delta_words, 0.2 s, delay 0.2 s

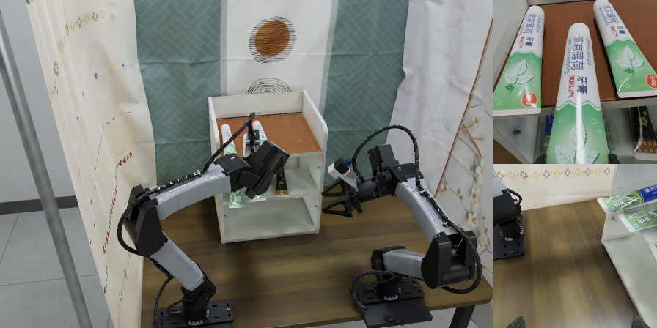R 211 805 1031, -91 40 9, 10 1 99, 70. L 3 733 1102, -10 35 93, 100 5 9, 38. Camera 1061, -1 55 83, 100 1 0

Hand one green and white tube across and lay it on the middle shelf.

R right 0 tipaway 0 close 1 L right 3 up 12 near 1 cw 1 tipright 2 close 38
